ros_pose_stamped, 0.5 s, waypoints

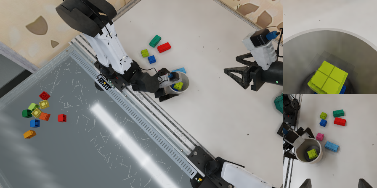R 236 -67 287, 2 75 -67, 100 -3 0, 57. L 146 41 69, 72 -55 -43, -62 -78 -3, 88. Camera -119 -24 714, 20 21 -96, 71 -71 -1
right_pose: {position: {x: 0.2359, y: -0.0672, z: 0.2870}, orientation: {x: -0.657, y: -0.633, z: -0.293, w: 0.286}}
right_gripper: {position: 0.0572}
left_pose: {position: {x: 0.1455, y: 0.0412, z: 0.0694}, orientation: {x: 0.796, y: -0.285, z: 0.508, w: 0.162}}
left_gripper: {position: 0.0882}

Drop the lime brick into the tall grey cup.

right_pose: {position: {x: 0.2332, y: -0.0690, z: 0.2883}, orientation: {x: -0.657, y: -0.632, z: -0.296, w: 0.286}}
right_gripper: {position: 0.0581}
left_pose: {position: {x: 0.1498, y: 0.0490, z: 0.0481}, orientation: {x: 0.795, y: -0.257, z: 0.524, w: 0.164}}
left_gripper: {position: 0.0472}
